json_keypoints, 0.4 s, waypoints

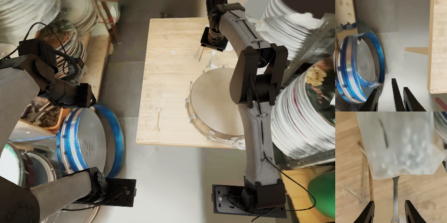R 602 -150 66, 45 -12 -88, -32 -95 -4, 45. L 264 294 133, 31 -5 -95, 3 -100 6, 37. Camera 5 -1 603, 44 6 -90, 6 -100 -3
{"right": {"points": [547.5, -135.8, 171.8, 612.2, -118.6, 66.9, 591.4, -180.7, 64.4]}, "left": {"points": [226.7, 300.3, 246.9, 265.1, 265.6, 134.9, 263.6, 322.7, 131.3]}}

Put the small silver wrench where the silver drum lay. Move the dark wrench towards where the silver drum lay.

{"right": {"points": [549.0, -138.0, 156.8, 610.2, -120.5, 49.9, 589.2, -182.9, 48.0]}, "left": {"points": [225.3, 316.0, 262.1, 269.2, 281.3, 152.0, 268.9, 339.7, 149.0]}}
